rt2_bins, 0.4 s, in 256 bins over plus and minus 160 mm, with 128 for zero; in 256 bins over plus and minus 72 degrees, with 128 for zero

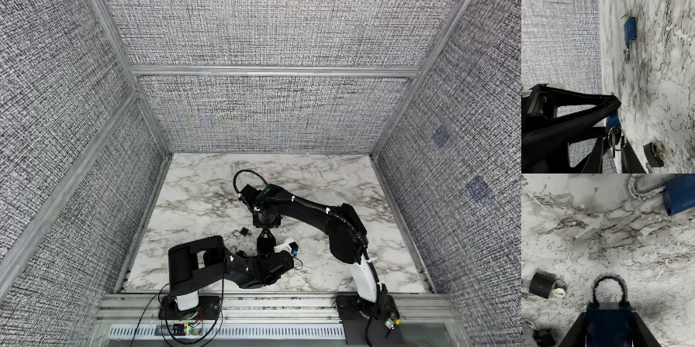R 281 37 81, 16 -3 -99, 0 -100 3, 38. L 247 42 86, 97 1 -25, -25 1 -97, 16. Camera -119 68 887, 64 -1 -77, 0 -100 1

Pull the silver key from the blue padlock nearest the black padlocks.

0 128 128 129 128 128 128 255 121 128 130 128 128 128 255
